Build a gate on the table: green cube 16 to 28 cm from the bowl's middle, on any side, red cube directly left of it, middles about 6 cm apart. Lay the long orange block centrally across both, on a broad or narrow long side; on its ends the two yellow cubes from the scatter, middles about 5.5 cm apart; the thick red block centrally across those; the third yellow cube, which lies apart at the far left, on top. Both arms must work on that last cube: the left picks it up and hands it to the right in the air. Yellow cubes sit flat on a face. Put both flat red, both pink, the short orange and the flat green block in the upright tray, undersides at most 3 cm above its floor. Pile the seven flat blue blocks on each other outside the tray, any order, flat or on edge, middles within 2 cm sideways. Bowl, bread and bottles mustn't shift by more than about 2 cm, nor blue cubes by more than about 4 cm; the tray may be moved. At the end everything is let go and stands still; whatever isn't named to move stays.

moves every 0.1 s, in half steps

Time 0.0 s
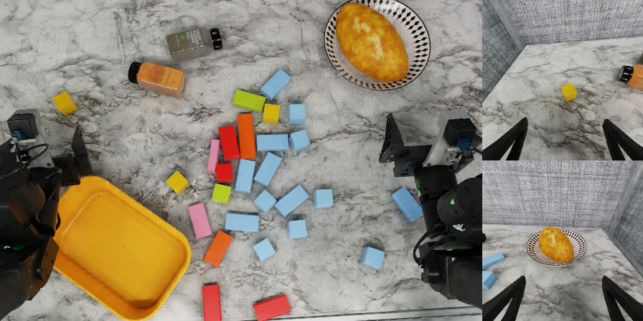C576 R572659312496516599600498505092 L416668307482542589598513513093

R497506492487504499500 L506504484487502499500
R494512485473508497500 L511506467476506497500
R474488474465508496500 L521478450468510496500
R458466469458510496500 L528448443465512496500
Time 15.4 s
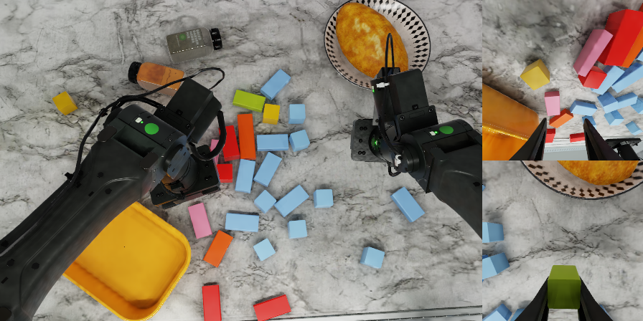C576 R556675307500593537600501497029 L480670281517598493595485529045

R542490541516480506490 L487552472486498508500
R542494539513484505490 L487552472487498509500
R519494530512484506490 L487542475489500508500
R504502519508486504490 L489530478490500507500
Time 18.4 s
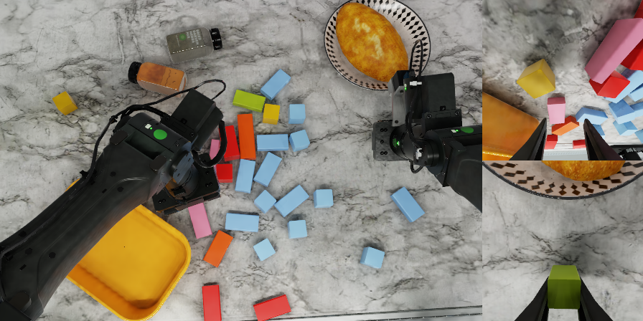C576 R567683310500593536600499503029 L479676279515598489595489530045

R494488509506498505490 L492510486494500505500
R494488509506498505490 L495506489495500503500
R494488509505498504490 L495504494
R496488508505498504490 L497504495
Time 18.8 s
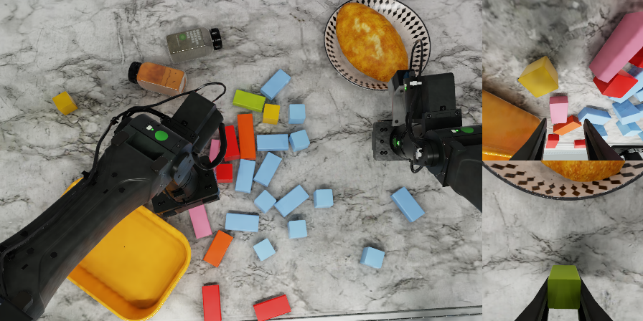C576 R567683310500593537600499503029 L479676278514598487595490530045

R494488509505498504490 L497504495
R494488509505498506490 L497504495
R494488509505498506490 L497504495
R494488509505498506490 L498502497
R494488509505498504490
R494488509505498504490
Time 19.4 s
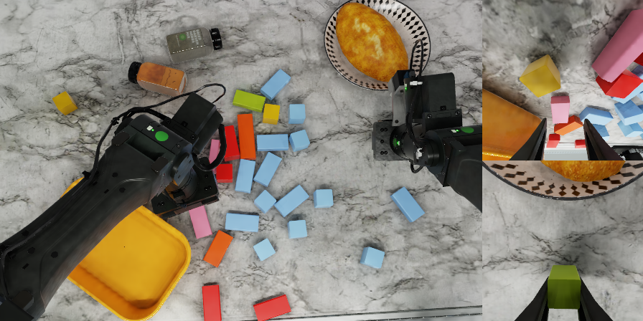C576 R567683310500593537600499503029 L479677278514598486595491531045

R494488509505498504490
R494488509505498504490
R492490513506496505490 L499514496494502502500
R492492516506496505490 L498528494491502504500
R490494517506496505490 L499538491489504505500
R490496520505496504490 L497540490490504507500
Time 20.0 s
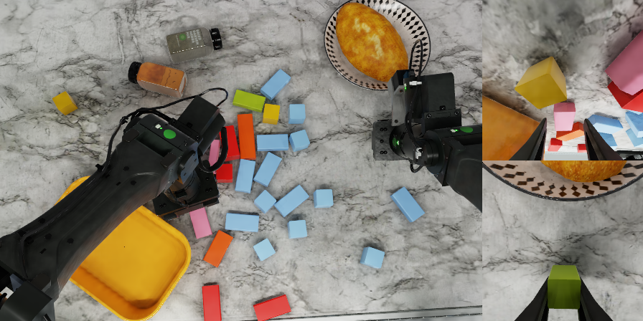C576 R567683310500593537600499503029 L478681277511598482595495531045

R490494517505496504490 L497532492492506506500
R491490519506496505490 L497528492492504503500
R491484519506496505490 L497524495492504503500
R491484519508496504490 L498518497494504502500
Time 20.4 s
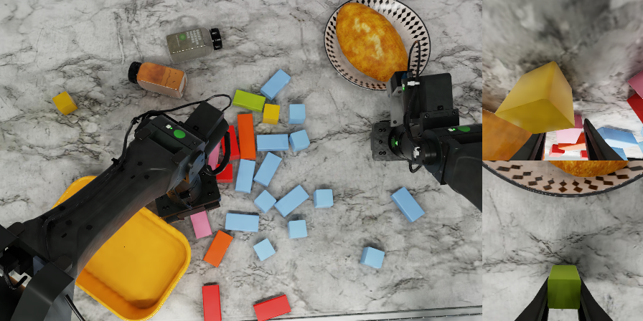C576 R567685310500593536600499503029 L477686275507597477595500530045

R491484519508496504490 L499514498
R491482519508496504490 L499514498
R491484519506496505490 L499512498498504501493
R491484519506496505490 L499512498498504501493
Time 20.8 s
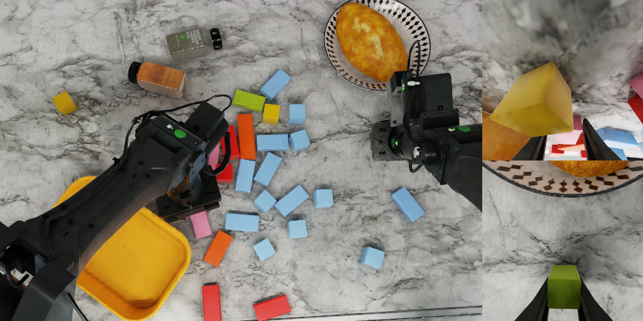C576 R567685310500593536600499503029 L478686275508597476595500530040

R491484519508496504490 L496512498497504502495
R491482519508496504490 L495512496497504502500
R491482519509496506490 L495512496497504502500
R491482519509496506490 L493512497497504502500
R491482519509496506490 L493512497497504502462
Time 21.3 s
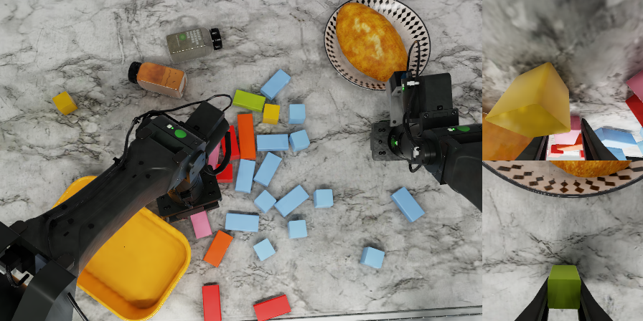C576 R567685310500593536600499504029 L478686275508597476595499530033

R490482517508496504490 L493512497497504502462
R492482516506498505490 L493512497498504504472
R492482516506498505490 L493512497498504504472
R492482516506498505490 L493512497498504504472
R492482516506498505490 L494506499500504503490
R492482516506498505490 L496498501501504502490
R492482516506498505490 L496486501503504500490
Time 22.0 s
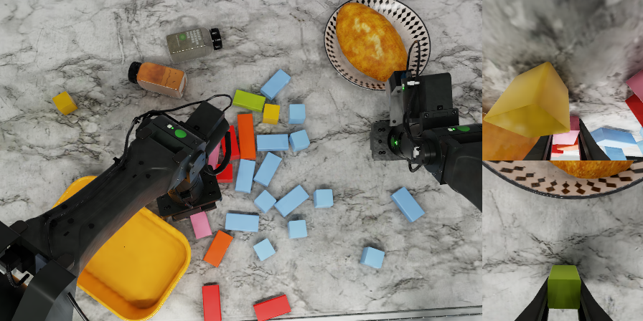C576 R566685310499593536600499504029 L478686275508597476595499530028

R493484515508498504490 L494474499504504499490
R494484516507498503490 L492446496506504498490
R494484516507498503490 L490416493508504497490
R494482516507498503490 L491408494509504496490
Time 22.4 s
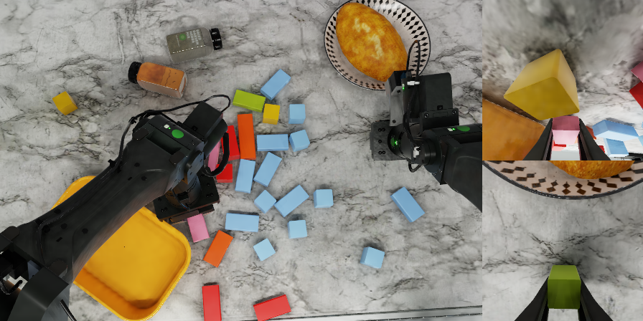C576 R566685310499593536600500504029 L477682273508597475595500530028

R494484516507498503490 L494392499509504496490
R494484516507498503490 L496390501508504497490
R494484516507498503490 L494386499506504498490
R494484516507498503490 L486384490508498497490
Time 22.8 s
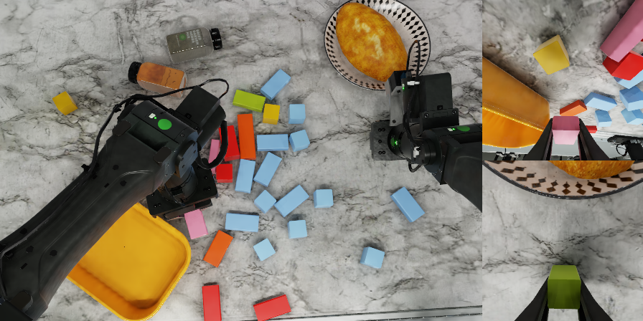C576 R566685310499593536600500504029 L478669274509597478595498530028

R494484516506498505490 L477382482508490494490
R495484513505498504490 L476400480508488494490
R497488510 L471412477510474493490
R497492507 L463422475513462491490
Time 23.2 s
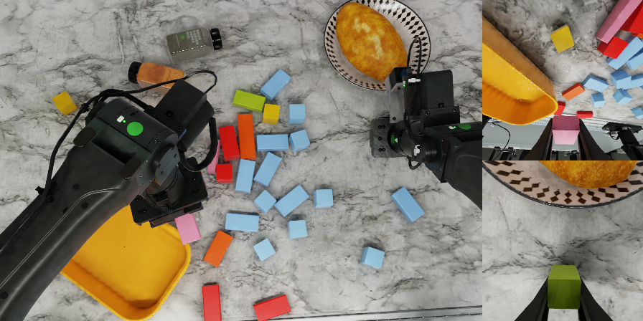C576 R566684312498593537600500505029 L476658271511597481594496533028

R499492506 L449444467515452490490
R499492506 L443464462515446487490
R499492506 L450500465512448486490
R499492506 L457528471512450486490
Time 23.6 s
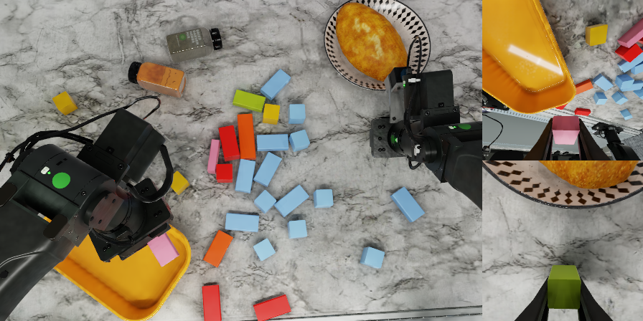C576 R566684312498593537600500505029 L465654262518598489582492557028

R499492506 L470536485512460486490
R499494506 L474542491513464488490
R500496503 L479544498515468487490
L477552495513468488490
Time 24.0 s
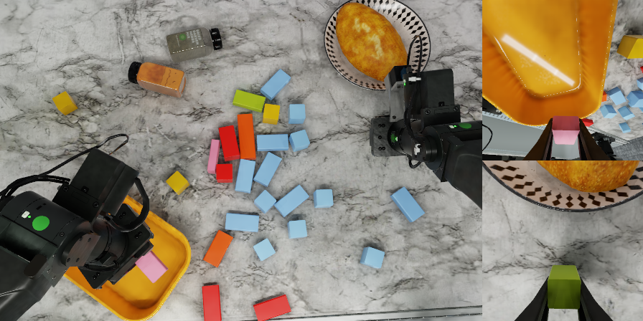C576 R565683312497593538600501505029 L459663256521597491572491569028

L478556496513468488490
L484552502515472490490
L489542508515474490490
L494526516515480490490
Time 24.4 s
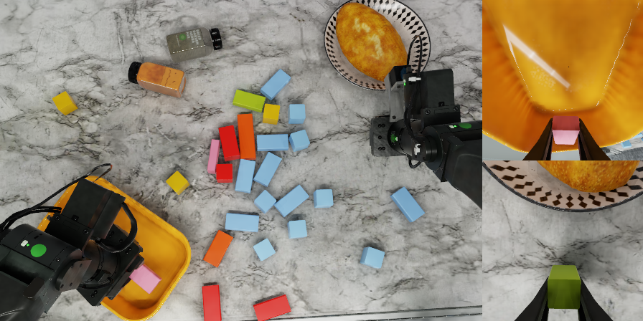C576 R565683312497593538600501505029 L454674250522597493562491578028

L497518517511486492490
L499514513508492494490
L500512507506496495490
L498512504505496497490
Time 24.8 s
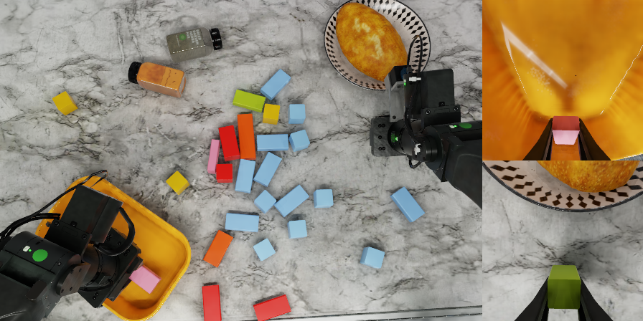C576 R565683312497593538600501505029 L453679250523597495558490581028

L498510504503496498490
L498508504
L498508504502498499490
L497510502
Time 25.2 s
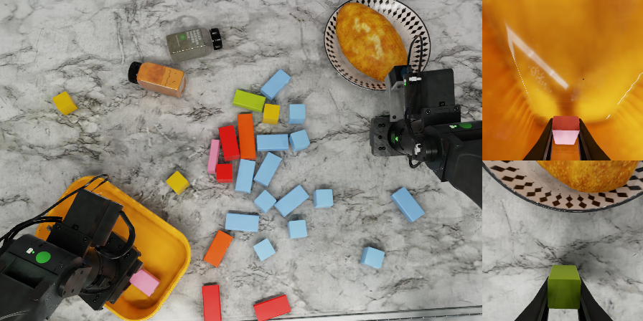C576 R565683312497593538600501505029 L452681248523597494558492581028

L498508504
L499504506
L500500510
L501498512
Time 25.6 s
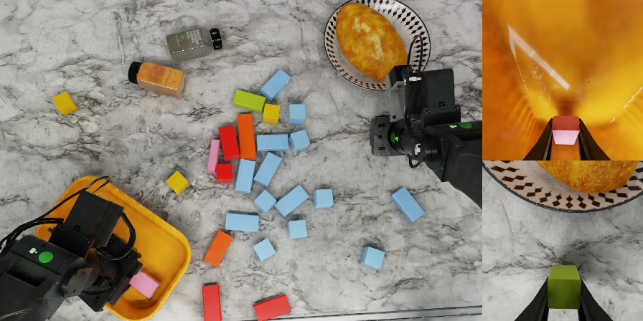C576 R565683312497592538600501505029 L452682248522597493558493581028

L501498512
L500498510
L500498510
L500498510
L500498510
L500498510
L500496510
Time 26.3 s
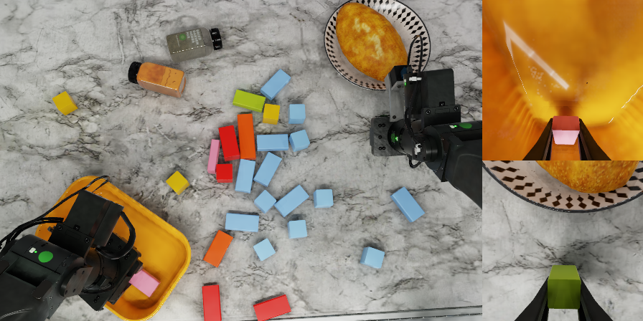C576 R565683312497592538600501505029 L452682248523597494557492582029

L500496507
L501496504
L502498503
L501498504
L501496504
L502496503
L502496503
L502496503
L502496503
L501496504
L502496503
L502496503
L501496502
L501496502
L501496502
L499506498496500501490
L497514495491500504490
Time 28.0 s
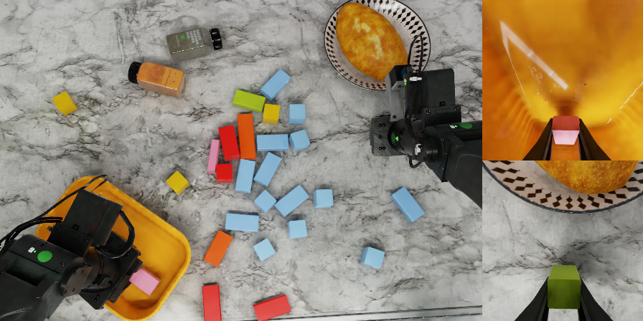C576 R565683312497592538600501505029 L452682249523597494557492582029

L496520491486500505490
L496520491486500505490
R504510492496502501490 L498514494490500503490
R507520485492502499490 L498510497492500503490
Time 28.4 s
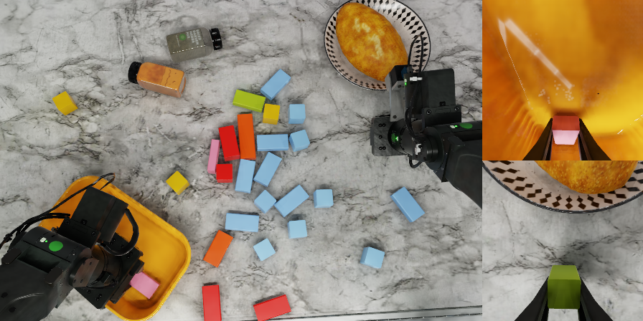C576 R566683312497592538600501505029 L451685247520597487557499582029

R507524485490502500490 L499506498
R504530485489502498490
R504532485489502498490 L500500503498500501514
R503534483487502499490 L498500501498500501514
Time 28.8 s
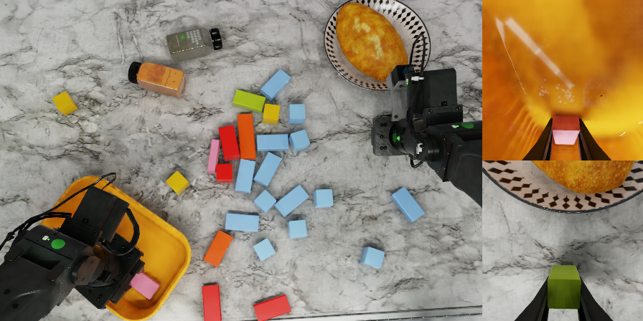C576 R566683312497592538600501505029 L451686247520597486557500582035

R501532484487502499490 L500498503500500500513
R501530484487502499490 L501496504
R501528484489502498520 L500490507506500498500
R502526486489502498520 L503484510509500496500
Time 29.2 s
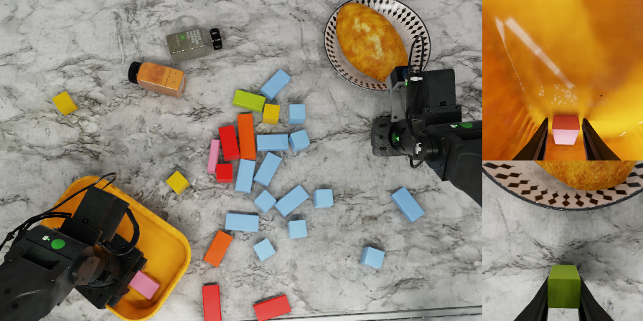C576 R566684312497593537600501505030 L451686247520597486557500582041

R502526486490502500518 L503468515520500493500
R502524486490502500500 L503454515526500491500
R501514484492502499500 L510438507523504494500
R503506483494502499500 L518430497515508497500
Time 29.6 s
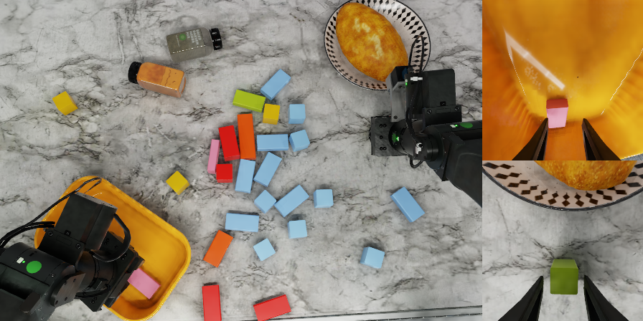C576 R566684312497593537600501505048 L453679249526597499557486581041

R504476478 L525442494508522501500
R504448475 L530454501512534503500
R504452478 L516474501509528506500
R491442484 L515480497509530506500
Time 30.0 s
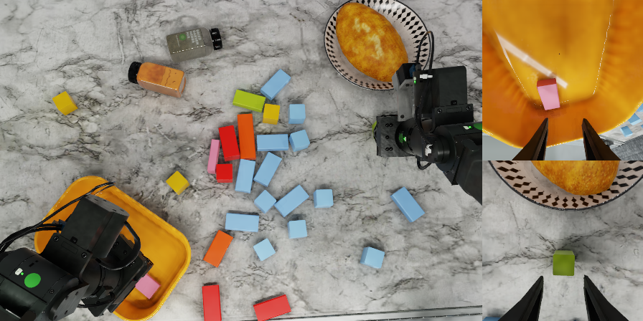C576 R566677310497592538600501504048 L457672248526596500567482572041

R480440485494502499500 L518478497509532506500
R473434483494502499500 L526474499509536506500
R455440488500490500500 L533470498512542506500
R444456491502478499500 L538468498515546507500
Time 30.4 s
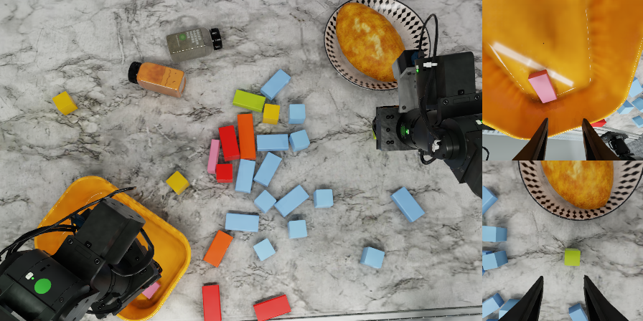C576 R561666310495591540600502508048 L462668247525597499579480558041

R443480486498466497491 L541466495515550507500
R445492485495458496491 L542464497515552507500
R438496483495452494495 L542468497516552508500
R430498481495448494500 L542470497517552507500
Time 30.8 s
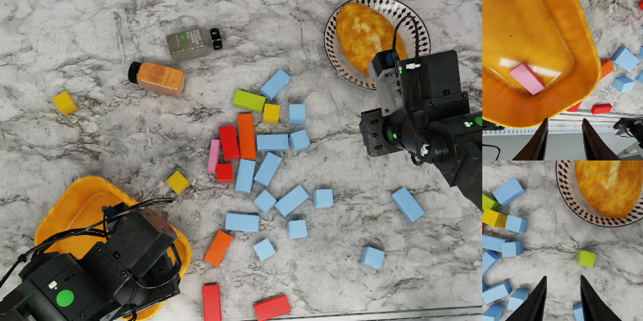C576 R553664309489591539596500527039 L470664245523597499591478535041

R416502476494446492500 L544474496517554507500
R413506474493446493500 L543476499516554506500
R411512473491446491500 L546480499516554506500
R416520472490446493500 L546482499518554504500
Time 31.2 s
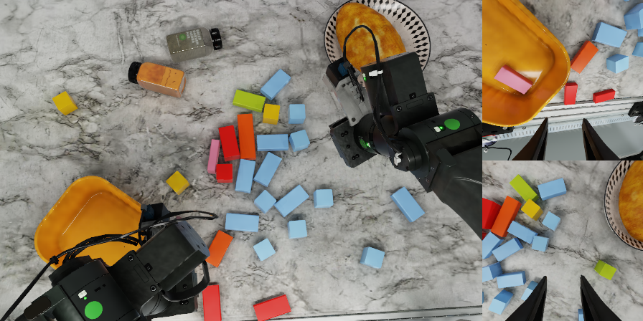C576 R541662306482591536587497549039 L476661243521598499597479512041

R416522469489448491500 L548486498520554503500
R416522469489448491500 L550486498520554503500
R413520469490448490500 L552490500520554503500
R415520467490446490500 L556492502520554500500
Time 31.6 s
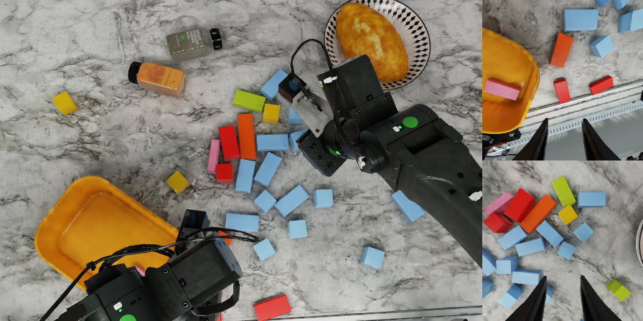C576 R528663303477593530571495570039 L483660241519598499597481485041

R417522466489446491500 L556498502520556500500
R418522465487446489500 L558500502522556499500
R418522465487446489500 L561504503520556498500
R418524461487446489500 L564506503522556496500
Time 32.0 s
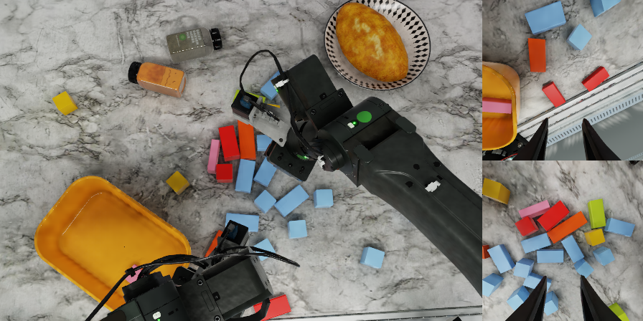C576 R513663300473594521547494588039 L490662238517598500588484456041

R421524458487446489500 L566510502522556496500
R422526457486446488500 L568514503521556495500
R426524465489446488500 L568516503521556495500
R429524472491446491500 L567518504521556495500
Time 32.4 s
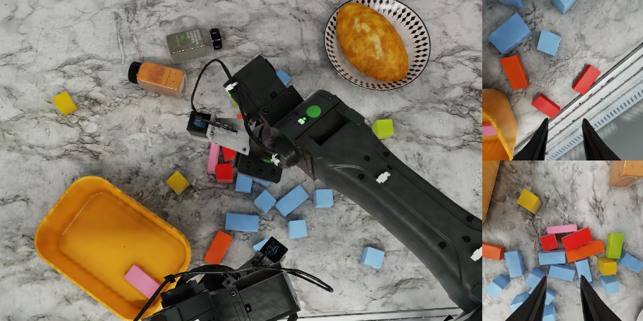C576 R499663297471595513522493597039 L498666237517599501574488433041

R433542479495456494500 L567518501521558495500
R435560485498464497500 L569518500521558495500
R459586478493476493500 L566518499521558495500
R478592476490486493500 L563516502519556496500
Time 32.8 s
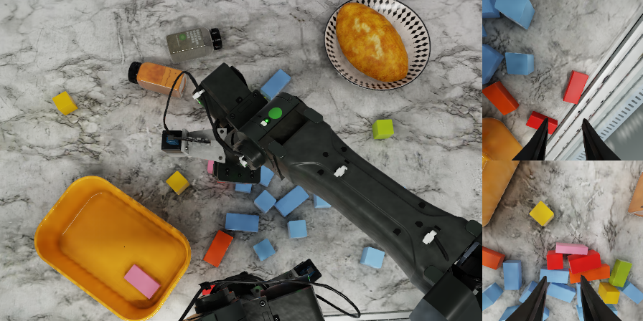C576 R491669296470595509505492600039 L504670235516599502553493415041

R493576480490492493500 L551508505516542496500
R502558482490496493500 L552510507517540493500
R498544484491496494500 L551512505516538491500
R498538484491496494500 L548510505513532491500
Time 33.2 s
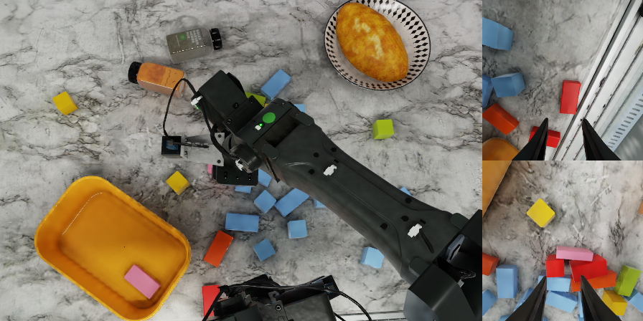C576 R491672296470595508504492600039 L509673234517598504537497407041

R502538482491496494500 L537514503510522493500
R502538479490496493500 L530516503508514494500
R502540479490498493500 L524518503506510498500
R503538480490498493500 L517524500504506499500
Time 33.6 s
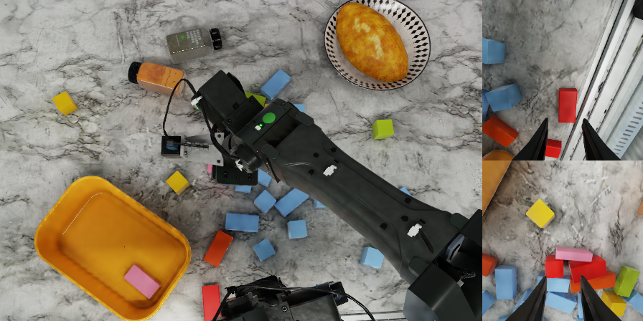C576 R490673296470595509504492600039 L511675234519598504531498405041

R502538479490498493500 L513526501504506502500
R502538479490498493500 L512524499
R502538479490498493500 L509524499
R505538479490498493500 L509524499
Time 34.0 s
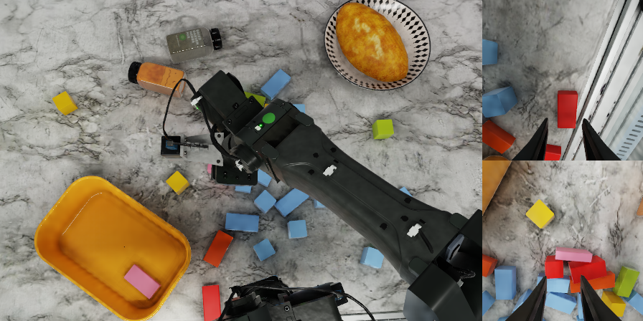C576 R490673296470595509504492600039 L511678234518598504531498405041

R505538479490498493500 L509518499
R505538479490498493500 L510514500
R503536480490498493500 L510510500
R503534480490498493500 L508510501
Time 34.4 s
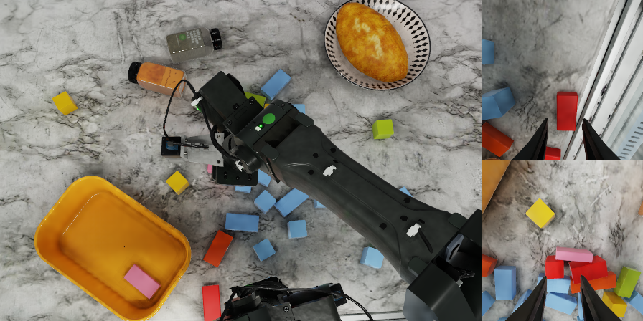C576 R490673296470595509504492600039 L511679234518598504530498405041

R503534480490498493500 L508508501
R503534480490498493500 L508508501
R503534480490498493500 L508508501
R503534480490498493500 L508508501
R503532480490498493500 L508508501
R503524483491498494500 L508508501
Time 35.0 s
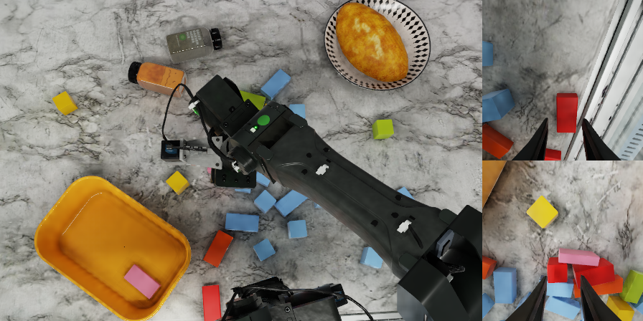C576 R490676295472596506503494600039 L512680234518598505530499404041

R503514488493500497500 L506504501
R504506492 L504500502
R503504493
R504504495
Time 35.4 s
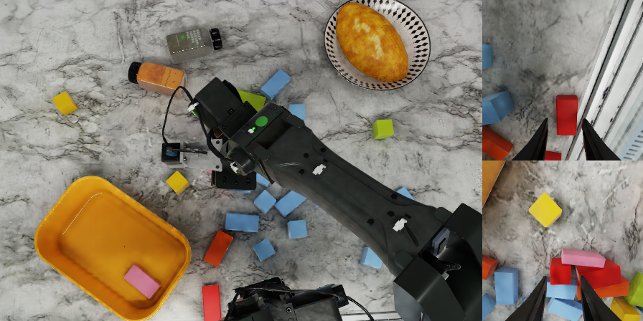C576 R490677294473596505502495600039 L512680234518598505529500404041

R502502496
R502502496
R502502496
R502502496
R502502496
R502502496
R503502498
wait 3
R503510500498500497500 L500510497498498504505
R503522498497500495500 L500518497497498507505
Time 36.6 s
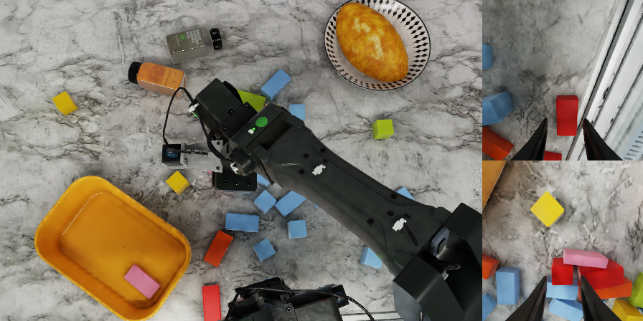C576 R491678293473596504502497600039 L512681234517598505529500404044

R503532498495500494500 L497528495496498508500
R503538498494500492500 L497528495497498510500
R503536498494500492500 L495522496497498507500
R503530498495498494500 L495520496497496507500
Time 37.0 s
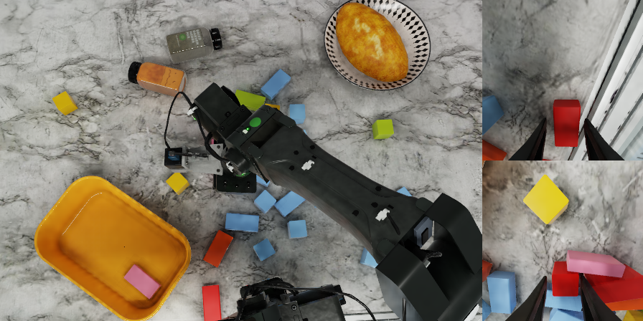C576 R492683293476597500502500600039 L511685234512599504528500404045

R502520499 L496516498498496504500
R501514502498498497500 L496514498498496504500
R501512502 L496512498498496504500
R501512502 L496512498498496504500
